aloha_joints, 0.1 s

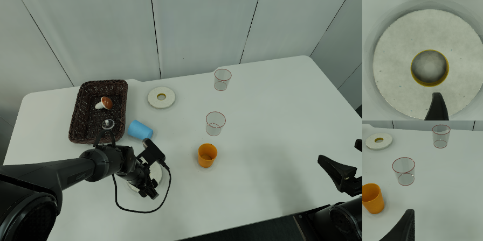R joints 3 0 -29 4 61 -4, 113 -285 302, 86 14 -48, 15 -99 -2, 100. L joints -27 99 -38 -11 25 42, 234 160 69, 8 -14 -99, -87 -49 0, 65. Camera 1 96 711, 55 -13 -83, -22 -98 0
[-0.480, 1.727, -0.670, -0.187, 0.440, 0.734, 0.65, 0.046, 0.005, -0.509, 0.068, 1.067, -0.070, 1.00]

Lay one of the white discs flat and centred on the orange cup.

[-0.487, 1.733, -0.682, -0.197, 0.436, 0.734, 0.64, 0.046, 0.005, -0.509, 0.068, 1.067, -0.070, 1.00]
